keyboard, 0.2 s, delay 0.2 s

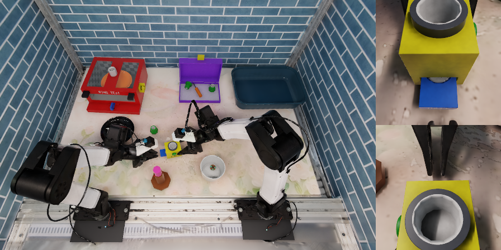R -30 793 362, -81 56 -18, -22 0 98, 50. L -134 811 336, 79 59 18, 22 0 -98, 12. Camera 833, 1 86 51, 100 -1 0

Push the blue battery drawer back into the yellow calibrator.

R> x43 L> d8 w3 x1
